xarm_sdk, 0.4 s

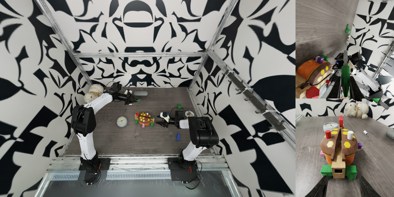R 304 -151 69, 25 93 -28, 97 -24 5, 52. L 431 32 177, 4 -92 -39, 22 -38 90, 13. Camera -54 -57 801, 63 -1 -78, -1 -100 1
right.set_servo_cartesian([303.9, -151.2, 69.3, 170.7, -73.8, 84.7])
right.set_gripper_position(480)
left.set_servo_cartesian([430.8, 32.2, 177.2, 113.7, 11.0, 7.0])
left.set_gripper_position(119)

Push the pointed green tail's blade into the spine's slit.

right.set_servo_cartesian([293.8, -148.6, 65.4, 180.7, -74.3, 75.8])
right.set_gripper_position(484)
left.set_servo_cartesian([439.0, 38.9, 186.3, 109.6, -14.2, 0.7])
left.set_gripper_position(0)
